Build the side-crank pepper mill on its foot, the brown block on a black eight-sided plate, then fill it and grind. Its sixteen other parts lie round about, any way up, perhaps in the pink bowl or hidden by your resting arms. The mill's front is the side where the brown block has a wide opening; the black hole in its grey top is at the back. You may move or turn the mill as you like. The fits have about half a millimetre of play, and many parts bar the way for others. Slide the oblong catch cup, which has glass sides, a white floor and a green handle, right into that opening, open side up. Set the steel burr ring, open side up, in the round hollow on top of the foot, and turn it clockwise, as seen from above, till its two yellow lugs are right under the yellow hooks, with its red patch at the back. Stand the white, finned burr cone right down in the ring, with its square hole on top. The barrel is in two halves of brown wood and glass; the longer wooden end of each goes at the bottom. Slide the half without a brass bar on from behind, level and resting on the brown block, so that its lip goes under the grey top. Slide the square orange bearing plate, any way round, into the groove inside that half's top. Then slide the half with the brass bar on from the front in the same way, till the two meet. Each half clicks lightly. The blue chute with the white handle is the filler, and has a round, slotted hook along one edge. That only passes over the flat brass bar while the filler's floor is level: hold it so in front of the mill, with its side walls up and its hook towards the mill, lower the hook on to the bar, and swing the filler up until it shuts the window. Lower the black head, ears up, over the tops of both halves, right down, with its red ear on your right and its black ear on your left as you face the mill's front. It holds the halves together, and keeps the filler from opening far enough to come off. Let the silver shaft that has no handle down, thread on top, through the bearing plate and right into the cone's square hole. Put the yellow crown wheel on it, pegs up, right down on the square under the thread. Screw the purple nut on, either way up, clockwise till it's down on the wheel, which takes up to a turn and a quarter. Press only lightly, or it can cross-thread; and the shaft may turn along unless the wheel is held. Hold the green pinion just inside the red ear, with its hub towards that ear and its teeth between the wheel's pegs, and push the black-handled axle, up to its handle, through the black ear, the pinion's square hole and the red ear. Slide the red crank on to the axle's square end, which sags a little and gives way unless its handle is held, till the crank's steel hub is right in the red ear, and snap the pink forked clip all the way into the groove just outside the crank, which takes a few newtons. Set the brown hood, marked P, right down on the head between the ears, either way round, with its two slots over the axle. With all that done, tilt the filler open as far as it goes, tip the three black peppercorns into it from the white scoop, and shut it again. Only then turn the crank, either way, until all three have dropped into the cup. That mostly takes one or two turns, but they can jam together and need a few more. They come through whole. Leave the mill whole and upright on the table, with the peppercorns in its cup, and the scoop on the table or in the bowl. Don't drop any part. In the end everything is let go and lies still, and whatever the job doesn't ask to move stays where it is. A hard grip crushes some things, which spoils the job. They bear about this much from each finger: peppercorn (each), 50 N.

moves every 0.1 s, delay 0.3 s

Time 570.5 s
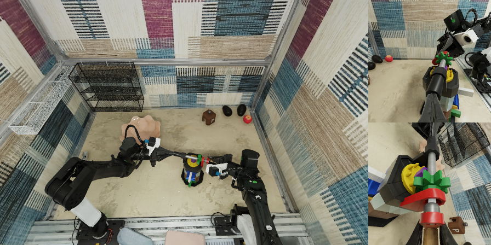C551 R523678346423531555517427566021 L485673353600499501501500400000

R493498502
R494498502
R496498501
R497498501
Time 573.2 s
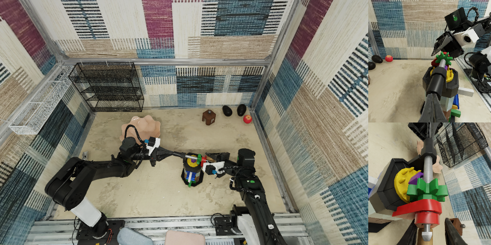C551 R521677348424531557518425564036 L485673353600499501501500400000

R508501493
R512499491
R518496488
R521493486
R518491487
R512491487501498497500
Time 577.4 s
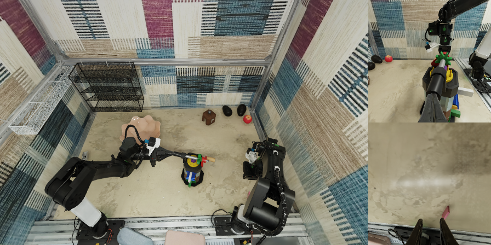C551 R572704330483599498597516484023 L485673353600499501501500400000

R507514481489509494500
R502515483492506496500
R501512487494504497500
R502509490495502498500
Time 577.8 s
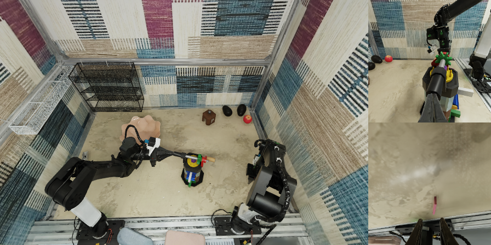C551 R577708325489598482593503463023 L485673353600499501501500400000

R502506492496502498500
R501506491496501499500
R501506491495501499500
R500506491495501499500
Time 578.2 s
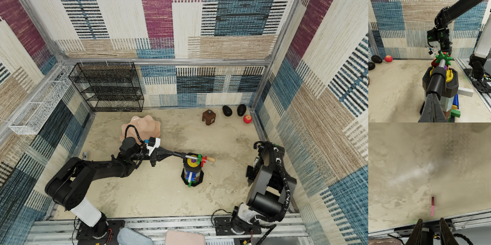C551 R578710323490597480592501460023 L485673353600499501501500400000

R500504492496501499500
R500502495
R500501497
hold
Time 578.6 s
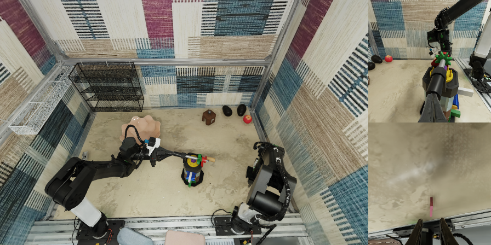C551 R578711322491597478592500460023 L485673353600499501501500400000

hold
hold
hold
hold
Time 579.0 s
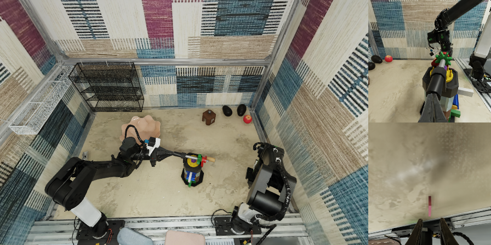C551 R578712321491597476591498459023 L485673353600499501501500400000

R499503499
R498507498
R497515496
R498520496
R498521497
R500520499
R501516502
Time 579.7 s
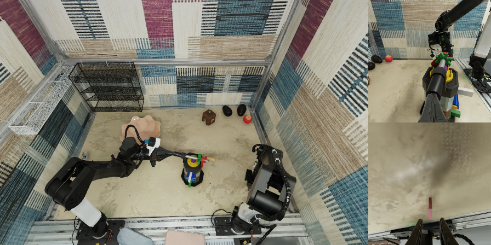C551 R577715319491596475591498459023 L485673353600499501501500400000

R502514503
R502509503
R502505503
R501503502
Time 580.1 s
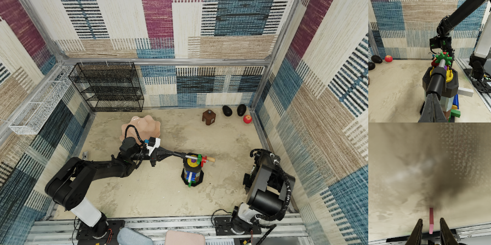C551 R576721317491597475591498459023 L485673353600499501501500400000

R501502501
hold
hold
hold
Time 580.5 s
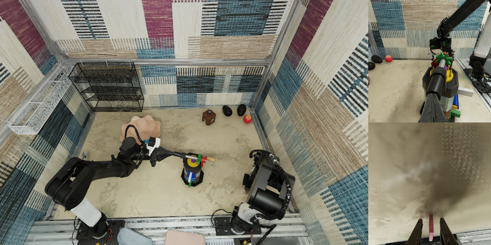C551 R576722318492597476591498459023 L485673353600499501501500400000

hold
hold
hold
R499500500500500501477
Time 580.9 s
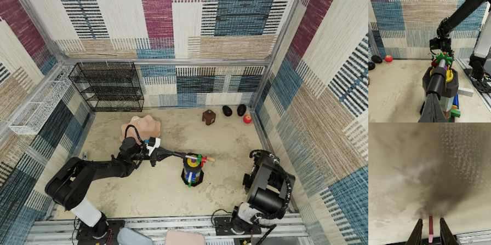C551 R576722318492597476591498459023 L485673353600499501501500400000

R500500500500500501477
R499497500500500501492
R499495500
R499485500
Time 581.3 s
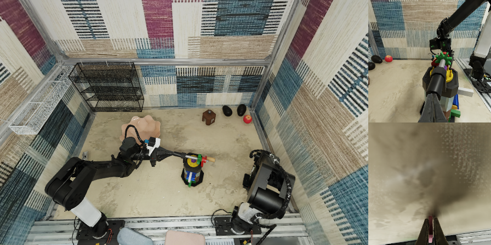C551 R576722318491597476591498459004 L485673353600499501501500400000

R499476500
R499471501
R499471501
R498479498
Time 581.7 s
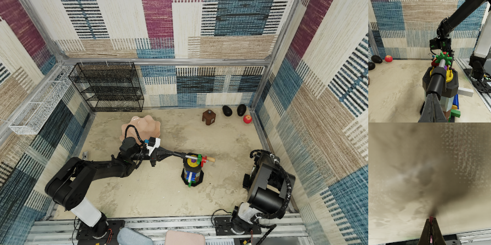C551 R576721318491597476591498459004 L485673353600499501501500400000

R497486496
R498490497
R499492499
R499492501
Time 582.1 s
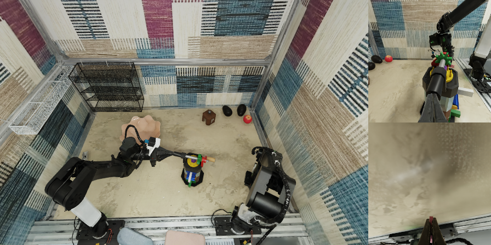C551 R577716318491597476591498458004 L485673353600499501501500400000

R499492502
R500493502
R499496501
hold
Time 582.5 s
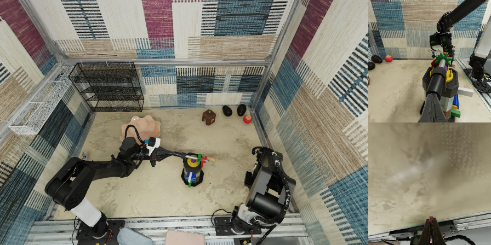C551 R576715318490596475591498458004 L485673353600499501501500400000

hold
hold
hold
hold
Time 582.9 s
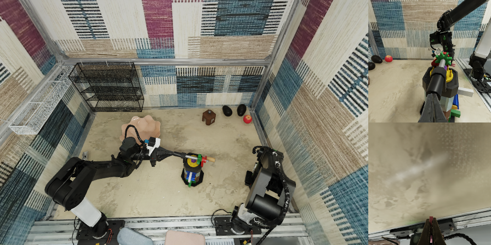C551 R576713318491597476591498459004 L485673353600499501501500400000

R495494504504499498497
R489487508508498497497
R476472515516497493497
R465461521522497491497
R456451526528498489497
R454445529531500489497
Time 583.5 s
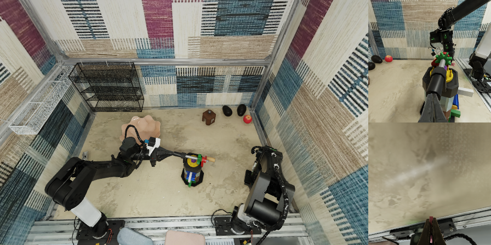C551 R575711319495598481592498462004 L485673353600499501501500400000

R455445530531503489497
R460446530531506489497
R465447532531508488497
R469446534533510487497
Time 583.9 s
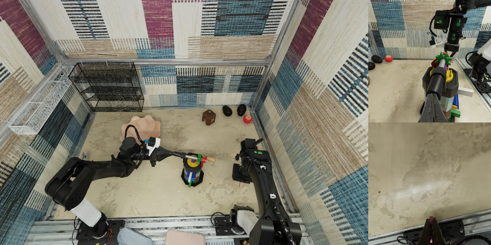C551 R560695328506599513597497475004 L485673353600499501501500400000

R470443537536510487497
R471441539538510487497
R471443538538510489497
R472444536539509491497
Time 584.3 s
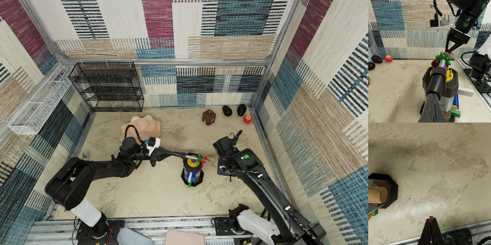C551 R544678335514590541598492482004 L485673353600499501501500400000

R472460525537507498497
R471473516535504504497
R476489508528504508497
R481499505523504510497
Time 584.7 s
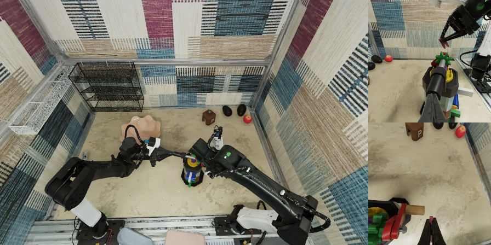C551 R532664344523571566597486481004 L485673353600499501501500400000

R489501505517505510497
R493500505513505509497
R495496507511505508497
R495495506509504506497
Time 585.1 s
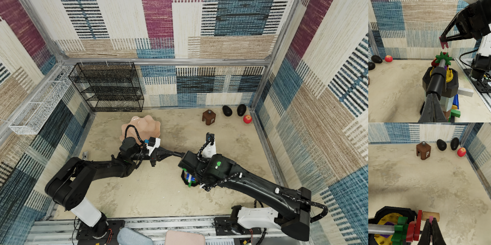C551 R525664345520556580598491481004 L485673353600499501501500400000

R495495506508503505497
R496495505507503504497
R496495505507503504497
R497495505507503503497
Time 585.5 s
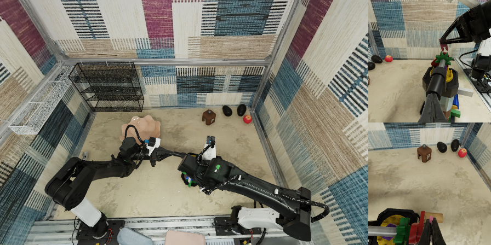C551 R525664345520554582598495479004 L485673353600499501501500400000

R497496504506502503497
R498497503504502502497
R498499502
hold
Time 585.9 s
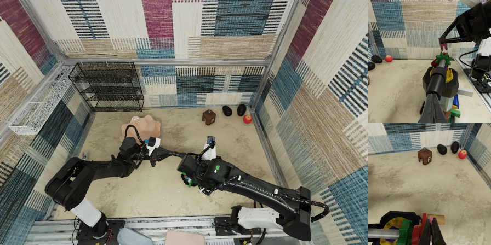C551 R524663346520551584598498478004 L485673353600499501501500400000

hold
hold
hold
hold
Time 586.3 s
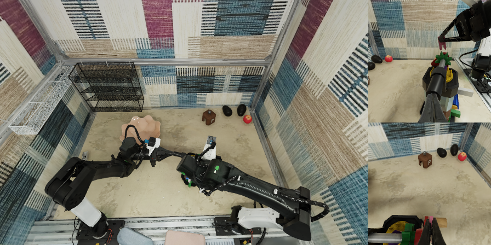C551 R524662346520549585597501476004 L485673353600499501501500400000

hold
hold
hold
R500502499
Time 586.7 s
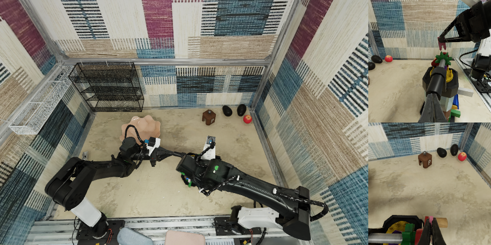C551 R524662347520549585597500476004 L485673353600499501501500400000

R500504498498500500497
R499506497
R499508496497500501497
R499507497
R501506497
R501505498
R501505498
R501505498
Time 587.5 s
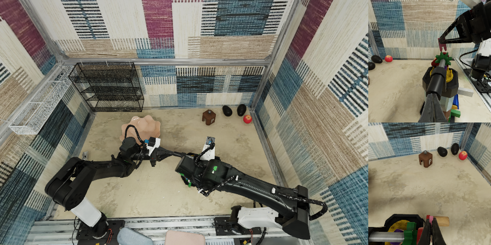C551 R523663346520549585597502476004 L485673353600499501501500400000

R500505498
R501504498
R501502498
hold
hold
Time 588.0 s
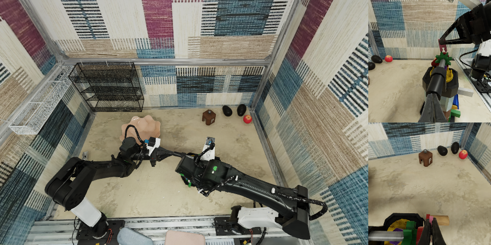C551 R523664346520550584597501476004 L485673353600499501501500400000

hold
hold
hold
R500501500
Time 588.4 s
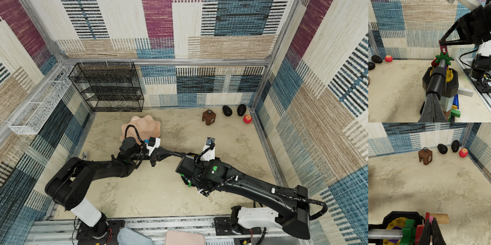C551 R523664345520551584597501476004 L485673353600499501501500400000

R500504500501501501497
R500506499
R499507499
R498507498
R497508498501500501497
R497512496498500500497
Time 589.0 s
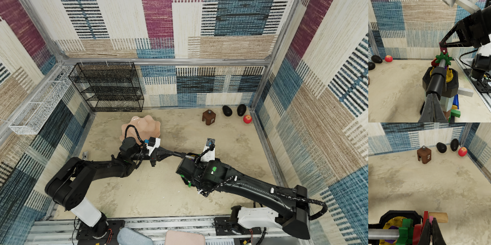C551 R524666345521551583597500476004 L485673353600499501501500400000

R496516495495499499497
R496520493492498499497
R495524492490497498497
R495528490488496497497
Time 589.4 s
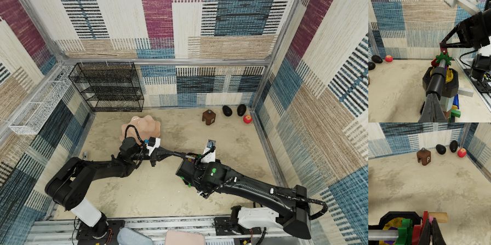C551 R524666345521549584597502474004 L485673353600499501501500400000

R494531488486495497497
R494532488485495497497
R494532488485495497497
R494525491488497498497
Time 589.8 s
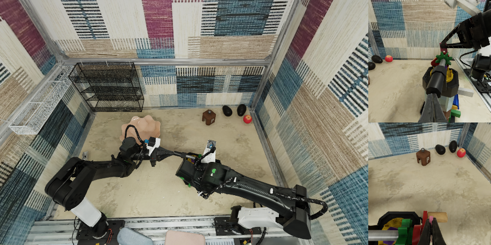C551 R524667345522549585597502474004 L485673353600499501501500400000

R495519495491498498497
R495513497494499499497
R496507500498499500497
R496507500
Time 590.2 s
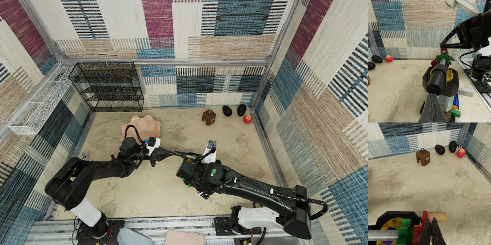C551 R524667345522548585596502474004 L485673353600499501501500400000

R495508499497499500497
R495509499496499500497
R496509499496499500497
R495509499496499500497
R495509499496499500497
R495509499496499500497
R496508499497499500497
R496508499497499500497
R496508499497499500497
R496508499497499500497
R496508499497499500497
R496508499497499500497
R496508499497499500497
R496508499497499500497
R496508499497499500497
R496508499497499500497
R497505499
R499502500499499500497
R499499500
R500496501500500500497
R499493502
R499491502498500500497
R497491502497499500497
R496492501496499500497
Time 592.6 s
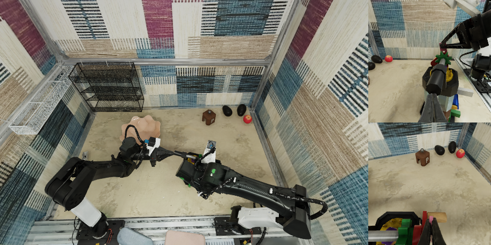C551 R524667345523548585596501474004 L485672353600499501501500400000

R499490502
R500489502
R501489502
R500489502
